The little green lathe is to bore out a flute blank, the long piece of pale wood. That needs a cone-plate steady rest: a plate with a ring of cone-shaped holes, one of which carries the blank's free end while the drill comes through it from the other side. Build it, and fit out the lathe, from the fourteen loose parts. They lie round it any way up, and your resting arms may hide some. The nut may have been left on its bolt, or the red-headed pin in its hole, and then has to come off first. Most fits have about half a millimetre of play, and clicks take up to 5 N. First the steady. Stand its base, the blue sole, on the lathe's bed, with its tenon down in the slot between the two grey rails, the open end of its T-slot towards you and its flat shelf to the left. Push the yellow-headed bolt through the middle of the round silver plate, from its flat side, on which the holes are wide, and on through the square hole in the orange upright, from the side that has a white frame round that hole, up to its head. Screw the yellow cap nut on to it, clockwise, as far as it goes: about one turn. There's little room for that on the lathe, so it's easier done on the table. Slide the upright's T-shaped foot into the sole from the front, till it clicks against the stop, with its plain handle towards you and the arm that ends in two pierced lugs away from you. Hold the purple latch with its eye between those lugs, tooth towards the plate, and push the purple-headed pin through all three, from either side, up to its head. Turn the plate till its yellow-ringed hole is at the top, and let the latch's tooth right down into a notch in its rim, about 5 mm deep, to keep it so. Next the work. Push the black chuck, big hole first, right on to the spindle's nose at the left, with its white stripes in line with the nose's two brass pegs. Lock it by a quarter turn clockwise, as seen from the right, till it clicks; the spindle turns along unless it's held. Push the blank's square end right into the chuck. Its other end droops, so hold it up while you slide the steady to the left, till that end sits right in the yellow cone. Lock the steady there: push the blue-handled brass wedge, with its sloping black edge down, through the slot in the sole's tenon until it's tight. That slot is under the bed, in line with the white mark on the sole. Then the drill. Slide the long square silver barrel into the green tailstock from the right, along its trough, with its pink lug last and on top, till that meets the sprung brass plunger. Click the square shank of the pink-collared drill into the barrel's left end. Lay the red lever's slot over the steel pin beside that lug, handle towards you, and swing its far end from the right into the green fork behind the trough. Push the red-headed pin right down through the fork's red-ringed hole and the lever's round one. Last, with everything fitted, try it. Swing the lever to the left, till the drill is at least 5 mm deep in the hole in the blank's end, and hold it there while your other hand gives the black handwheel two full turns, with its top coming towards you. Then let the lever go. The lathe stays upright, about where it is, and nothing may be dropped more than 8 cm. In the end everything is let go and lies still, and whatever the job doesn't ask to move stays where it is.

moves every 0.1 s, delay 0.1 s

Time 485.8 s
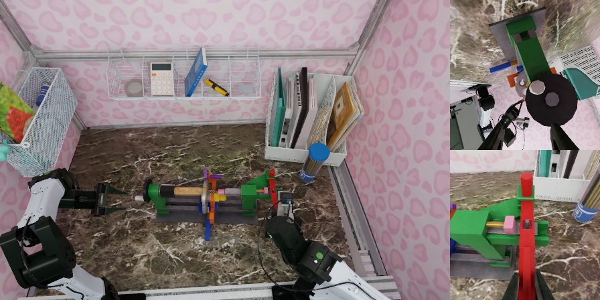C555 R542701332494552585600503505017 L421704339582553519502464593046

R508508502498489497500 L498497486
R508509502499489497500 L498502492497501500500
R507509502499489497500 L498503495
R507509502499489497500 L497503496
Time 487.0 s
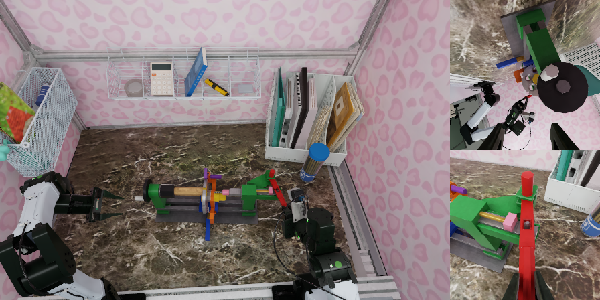C555 R550701333473553581595501531017 L420702334582554517503465594046

R502508502499496499500
R501508502
R501508502
R501507502
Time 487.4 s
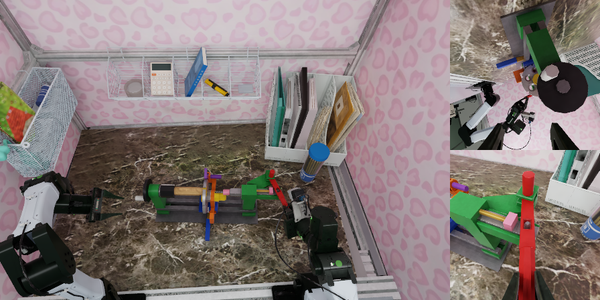C555 R550702334472553580594499534017 L420702334582554518503465594046

R500507502
R500507501
R500507501
R500506501
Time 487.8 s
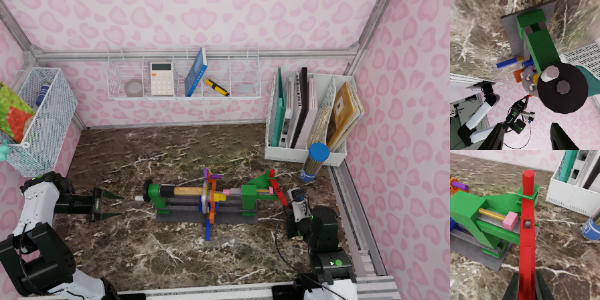C555 R550702334471553580594499535017 L420702334582554517503465594046

R500504501
R500503501
R499502501
hold
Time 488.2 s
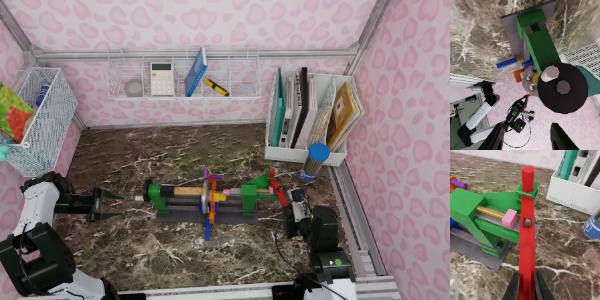C555 R550703334471554579594500535017 L420702334582554517503465594046

hold
hold
hold
hold
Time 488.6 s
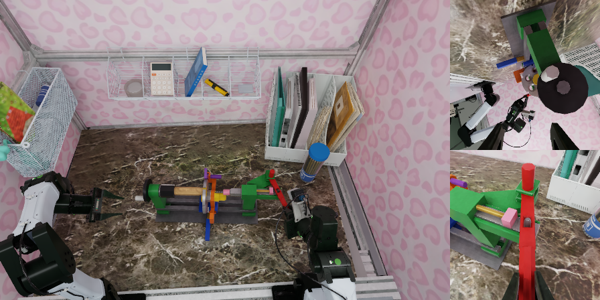C555 R550704334471554579594500535017 L420702334582554517503465594046

hold
R500498501501501500514
R500498501
R501499500501501500496
R506501498499503500495
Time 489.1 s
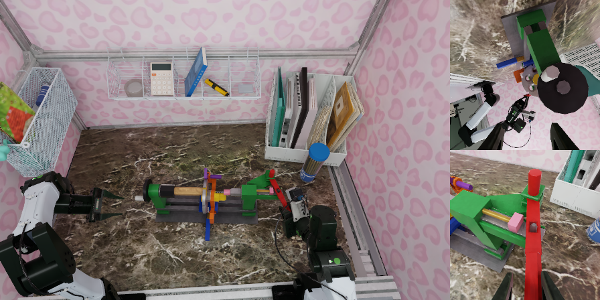C555 R549703334468552579593500537027 L420702334582554517503465594046

R505502498499503500495
R503502497
R502502497
R502502497
